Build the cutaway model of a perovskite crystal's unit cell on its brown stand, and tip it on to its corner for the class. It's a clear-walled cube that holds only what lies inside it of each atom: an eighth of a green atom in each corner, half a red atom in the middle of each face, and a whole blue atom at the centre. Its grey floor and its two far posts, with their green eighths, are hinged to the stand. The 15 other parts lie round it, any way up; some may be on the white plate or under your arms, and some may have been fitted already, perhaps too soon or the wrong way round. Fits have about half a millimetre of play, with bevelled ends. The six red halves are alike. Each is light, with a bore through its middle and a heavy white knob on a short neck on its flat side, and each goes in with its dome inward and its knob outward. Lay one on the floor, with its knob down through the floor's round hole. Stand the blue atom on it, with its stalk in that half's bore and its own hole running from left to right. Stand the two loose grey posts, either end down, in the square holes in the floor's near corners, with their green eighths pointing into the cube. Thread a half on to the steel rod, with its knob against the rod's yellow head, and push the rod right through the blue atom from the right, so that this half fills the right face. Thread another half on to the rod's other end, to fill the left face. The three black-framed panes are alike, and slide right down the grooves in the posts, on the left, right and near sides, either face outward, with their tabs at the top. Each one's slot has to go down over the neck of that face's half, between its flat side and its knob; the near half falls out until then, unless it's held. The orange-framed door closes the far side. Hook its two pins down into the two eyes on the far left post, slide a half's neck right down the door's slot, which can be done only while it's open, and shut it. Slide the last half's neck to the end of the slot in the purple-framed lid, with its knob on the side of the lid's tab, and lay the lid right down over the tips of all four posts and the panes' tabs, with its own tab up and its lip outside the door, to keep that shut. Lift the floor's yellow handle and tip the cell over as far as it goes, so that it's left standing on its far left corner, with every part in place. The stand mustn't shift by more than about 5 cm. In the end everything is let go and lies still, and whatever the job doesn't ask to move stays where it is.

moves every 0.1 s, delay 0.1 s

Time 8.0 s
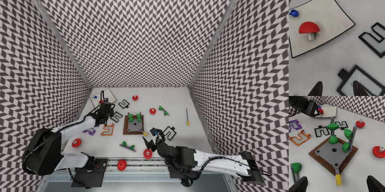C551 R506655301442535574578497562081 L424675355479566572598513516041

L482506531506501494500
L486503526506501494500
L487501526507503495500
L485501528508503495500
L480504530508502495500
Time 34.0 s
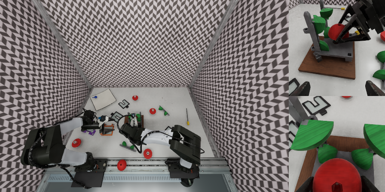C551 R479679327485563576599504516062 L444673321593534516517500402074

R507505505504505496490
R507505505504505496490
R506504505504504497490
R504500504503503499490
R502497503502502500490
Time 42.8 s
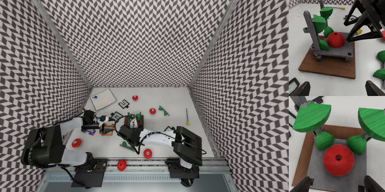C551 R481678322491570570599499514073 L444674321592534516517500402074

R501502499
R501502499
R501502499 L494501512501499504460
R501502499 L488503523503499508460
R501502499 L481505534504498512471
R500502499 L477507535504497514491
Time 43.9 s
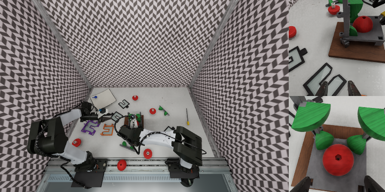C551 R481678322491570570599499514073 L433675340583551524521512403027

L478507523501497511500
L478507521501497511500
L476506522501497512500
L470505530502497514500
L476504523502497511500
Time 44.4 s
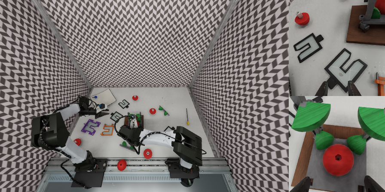C551 R481678322491570570599499514073 L423676352574561530523520405027

L475504520501497511500
L473505520500497511500
L467503527502496513500
L474503520501497511500
L473503517501496511500
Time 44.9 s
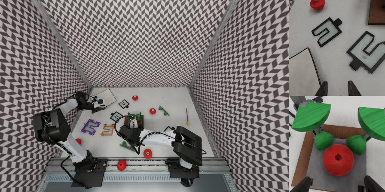C551 R481678322491570570599499514073 L413675362565568535524527407027

L470503519500496512500
L464503525501495513500
L471503519501496511500
L470503516500496511500
L468503517500496512500
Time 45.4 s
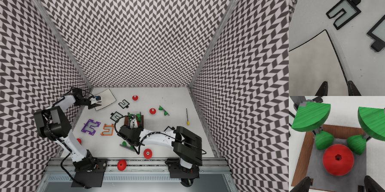C551 R481678322491570570599499514073 L401675371553575541524533409027

L461501523501495513500
L469502517501496511500
L469503515501495511500
L467503517501495511500
L460501523502494513500
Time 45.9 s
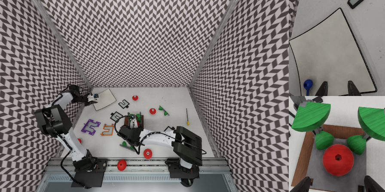C551 R481678322491570570599499514073 L390675378542579545524538411027

L467501518501495511500
L467503516501495511500
L467505518501495511500
L463505522501494512500
L468506518501494510500
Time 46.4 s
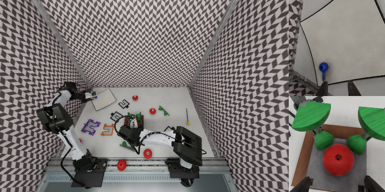C551 R481679322491571570599499514073 L376675388527582550524545414027

L473508514500495508500
L479509512500496507500
L481509514501497507500
L484509512501497506500
L485507511501497505500
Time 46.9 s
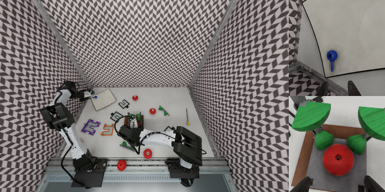C551 R481679322491571570599499514073 L370678392520584550524546414027

L486504511502497505500
L486502511502497505500
L487502510502497505500
L487502511503498505500
L488503510502498504500
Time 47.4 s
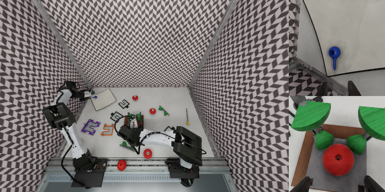C551 R481679321491571570599499514073 L367681394517585550524546415027

L489501509502498504500
L491499508502498503500
L493499505502498503500
L494499504502498502500
L494499503502498502500
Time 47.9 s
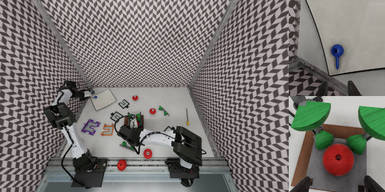C551 R481679321491571570599499514073 L365681396516585551524547415027

L494499503502498502500
L495500503502498502500
L497500503
L498500501
L499498501
hold
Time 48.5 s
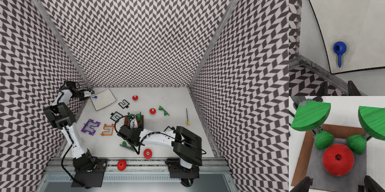C551 R481679321491571570599499514073 L364682397513584552524549416027

hold
hold
L501498499
hold
L501498500
L500496501
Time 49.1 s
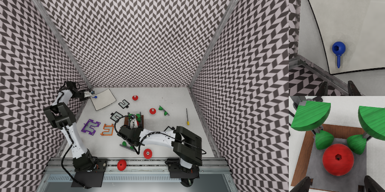C551 R481679321491571570599499514073 L364682396513584552525548416027

L500496501
L504503502497500500500
L507511503493500500500
L507515509493500500500
L508523512493500500500
L511528506492501498500
L511529502493501498500
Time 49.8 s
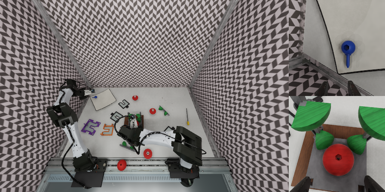C551 R481679322491571570599499514073 L364683401511585551524548416026

L508525501494500498500
L506520501496500499500
L506521502496500499500
L507521503496501499500
L507522504497501499500
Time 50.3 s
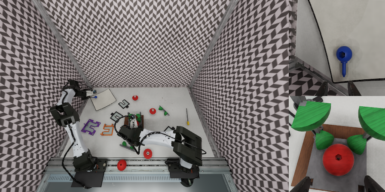C551 R481679322491571570599499514073 L364686401511586549525545415026

L507521504497501499500
L507520504497501499500
L507520505
L506518505
L506515504
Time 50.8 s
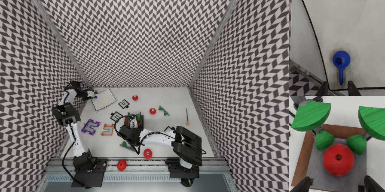C551 R481679322491571570599499514073 L365690402512587547525543414026

L504511504
L504510504
L504510504
L504511503
L504510502
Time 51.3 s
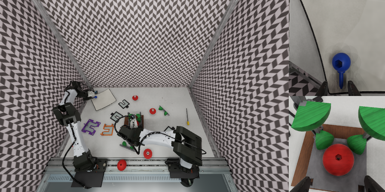C551 R481679322491571570599499514073 L366691403512587547525544414026

L503507501
L501502500
hold
hold
hold
L500500499500500500474
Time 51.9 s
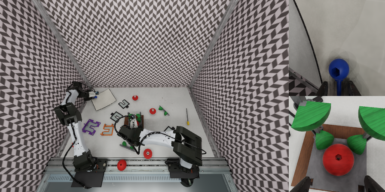C551 R481679322491571570599499514073 L366693403513588547525543413026

L500500499500500500474
L500500499500500500491
hold
hold
hold
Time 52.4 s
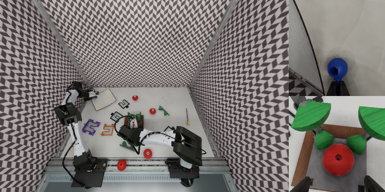C551 R481679322491571570599499514073 L366693403513587547525543413005

hold
L500500498
L500500497
L500500497
L500500497
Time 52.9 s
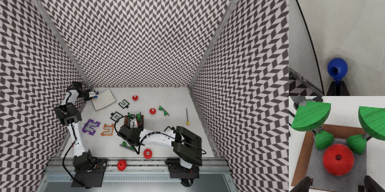C551 R481679322491571570599499514073 L366693404513587548524544414005

L500500497
L500500497
L500500497
L500500497
L500500497
L500500498
L500500498
L500500498
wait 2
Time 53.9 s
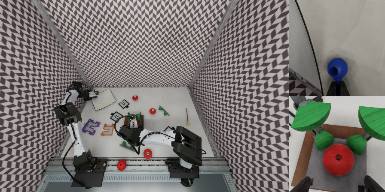C551 R481679322491571570599499514073 L367693403513587547525543413005

hold
hold
hold
hold
R500500500500500500464 L499491498
R501500500500500500464 L499483496
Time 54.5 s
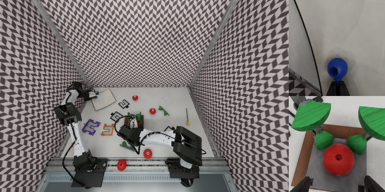C551 R481679322491571570599499514066 L367693403513588547525543413005

R501500500500500500481 L498475494
L498467496
L499458500505500500496
L499450504507501501496
R506493499498499499500 L507443505510501501496
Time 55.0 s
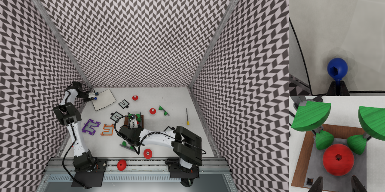C551 R481679322491571570599499514038 L368692397514591539526535410005

R511485498495497497500 L514441502511501502496
R519472496492494496500 L526436493511501502496
R524457495490492497500 L534432491513501503496
R526450491488489499500 L542432493517501504496
R528453488486487498500 L544434495520500504496
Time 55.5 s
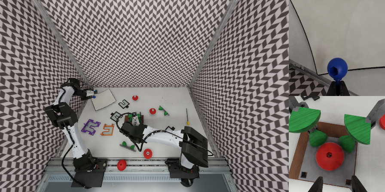C551 R486672321491576564598496518038 L375675389512591539525536410005

R525466486486486497500 L540444498521499504496
R521475486486487497500 L534452503522498503496
R517479486487487498500 L531459505521498502496
R511485489491490500500 L520468512518498501496
R509482490492490502500 L522468512520499501496
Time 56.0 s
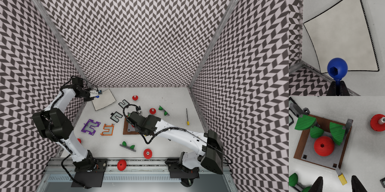C551 R494658319484585550595499531038 L393661378507587549522547414005

R507479491492489503500 L526467510521499501496
R507474493492488505500 L535466503522500500496
R505477494494490505500 L528463511522500500496
R503479493494489506500 L528461513524500498496
R501479494493488506500 L529464512525499497496
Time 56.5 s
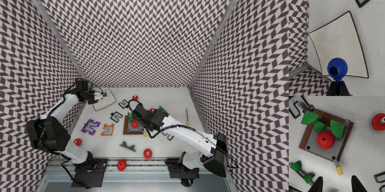C551 R497652318478589541591504541038 L404657373506581559520557420005

R501476496493487507500 L537467506525499497496
R500479496495489507500 L532465510524500497496
R499481496495488507500 L532461512526500495496
R498481498495487508500 L532462511527500493496
R497476502495486510500 L539464506527500492496
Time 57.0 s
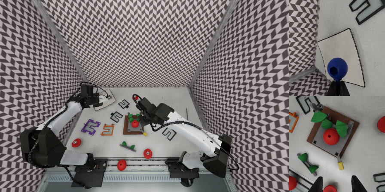C551 R498647319469590532587512549038 L415655367506573568520566428005

R495479502496487509500 L536463509525501492496
R494483502496486509500 L535458510527501490496
R493486504496486509500 L535457509528500488496
R493484508496485510500 L541457504529501486496
R493481511497485512500 L546453503530502484496
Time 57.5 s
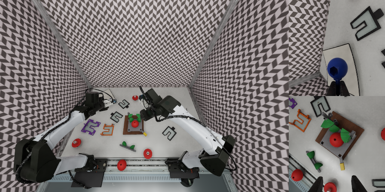C551 R498640323458587525579522557038 L428654362511561578522575438005

R492479511498484514500 L545449504530502481496
R492482508499485513500 L539448505529502481496
R492481509500484514500 L540446503529502479496
R492480510501484515500 L541444501529502477496
R493481510501486514500 L537445501527503477496
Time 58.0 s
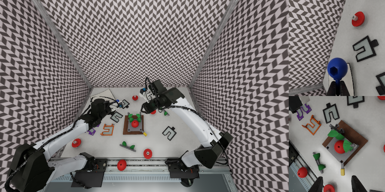C551 R498633332443580517567533567038 L446650356523542588531582452005

R494481510502487514500 L537442499526503475496
R494479510503486515500 L538439497526503473496
R494481509503488514500 L535441496524504475496
R495481510504489514500 L537442495523505473496
R495481509504489514500 L537444494522505472496
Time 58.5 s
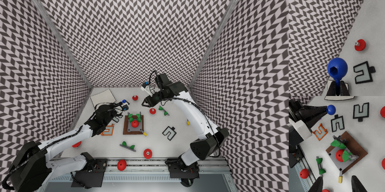C551 R499628338432572514555538574038 L459644352533524591544582463005

R495482508504490512500 L534449494519505475496
R494483508505491512500 L537454493517506474496
R493485506504491512500 L536456494516505474496
R493486505504492511500 L535459493515506475496
R492486506504493510500 L531463494513505477496
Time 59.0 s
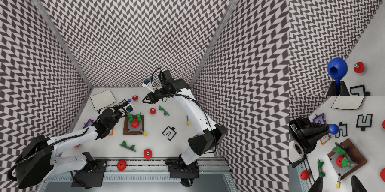C551 R499624343425564512547540579038 L473639348543508590556576467005

R491488503504493509500 L524465496512504479496
R491488502504494509500 L521467497511504481496
R492490501503495508500 L519468497510504483496
R493490502502495507500 L517468497510504484496
R494492501502495506500 L516468497510504485496
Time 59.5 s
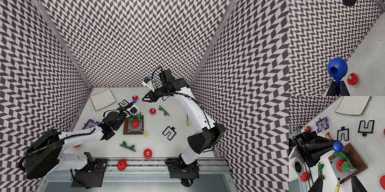C551 R498623344422561512543539581038 L480639347546502589562571466005

R494493501502496506500 L515468498510504486496
R495493499501496506500 L515468498510504486496
R494493500501496506500 L515468498510503486496
R495493499501496506500 L514467499509503486496
R495493500501497506500 L511467499509503487496
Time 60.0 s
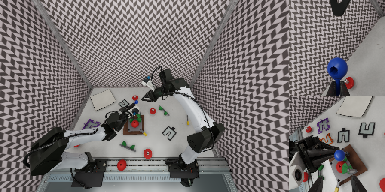C551 R497622344421560511541539583038 L484640346548501588563569465005

R495494500501497505500 L508465501510502487496
R496494500501497505500 L507464501510502487496
R496495499500497504500 L507465501510502488496
R497497500500498503500 L508466500509503488496
R498498500 L507468500509503489496
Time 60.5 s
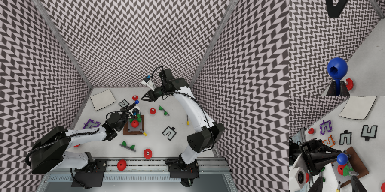C551 R496621344418557509537541583038 L484638346547498588565568467005

L504472499508502490496
L503479498506502493496
L502485498504502495496
L502490498503502497496
L501495499
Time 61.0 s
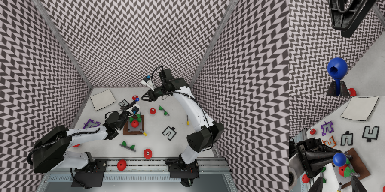C551 R496621344417556509536541584038 L485632346548489587570565470005

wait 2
L499502500
L499503501
L499503501
L499503501
L499503501
L499503501
L499502500
L500502500
R495503502 L500503500
R489504504501500500500 L500503500
R485507505 L499502500
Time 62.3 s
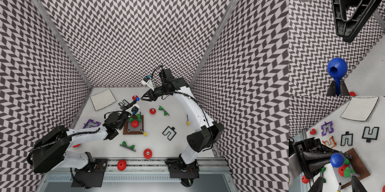C551 R496620345417555509536540584038 L486630346549487586571564470005

R482509505 L499502500
R483512504 L500502500
R485514503 L500502500
R490515503
R491515503
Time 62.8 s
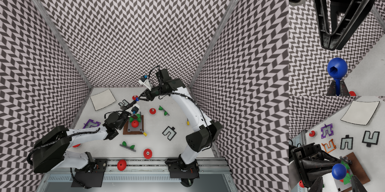C551 R491621346417554510535538585038 L486631346549487586570564469005

R490515502
R490515501
R490515500497500499500
R490515500497500499500
R492514500497500498500
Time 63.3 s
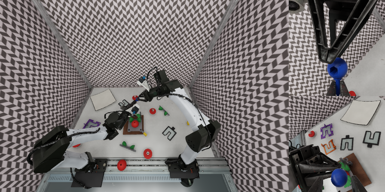C551 R489623346417554510535539585038 L486631346549487586570564469005

R494513499497500498500
R495511500497500498500
R497510500
R497509499
R497508499
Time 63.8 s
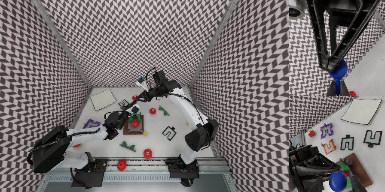C551 R488624346417555509535539585038 L486631346549487586570564469005

R497507499
R498506499
R499506500
R500503500
hold
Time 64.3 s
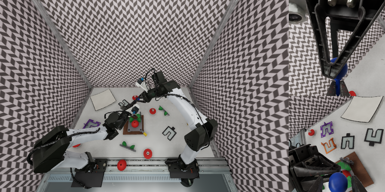C551 R487626346418556508536541584038 L486631346549488586570564469005

hold
hold
R500499500501500501473
R500499500501500501473
R500499500501500500485
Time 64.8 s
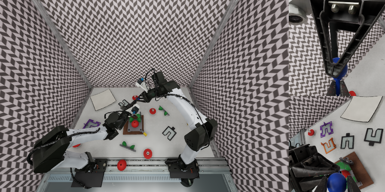C551 R487627346417556508535541584024 L486631346549488586570565469005

R501498500501500500488
R501497499501500500488
R501498499501500500488
R501498499
R501498499
R501498500
R501498499
R501498499
R501498499
R501498499
R501498499
R501498500
R501498499
R500498499
R501498500
hold
L500499500500499500514
L500499500500499500513
L500499500500499500510
hold
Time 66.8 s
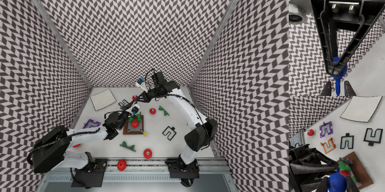C551 R487626346418556509536540585024 L486631346549488586570565469017

hold
hold
hold
hold
hold
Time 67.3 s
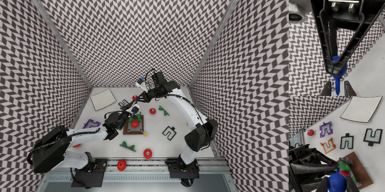C551 R487626346418556508536540585024 L486631346549488587570565470017

hold
L495500492
L490502483
L485503475
L482505472
R499490496496503498490 L483507480498501505500
R499480492492507496490 L485511487497502511500
R499472488488512492490 L486517492494504519500
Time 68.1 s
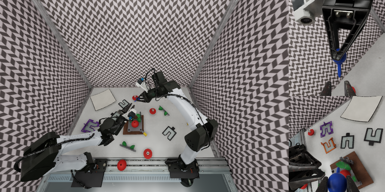C551 R487622345418556509537540584024 L481629337550487586570565470017

R499477484484516489490 L487528493491507525500
R500496486480518486490 L488539494488510529500
R502513489478520484490 L491546494486512531500
R503526495479520483490 L492549494484514530500
R502530498482520483490 L490548494483516529500
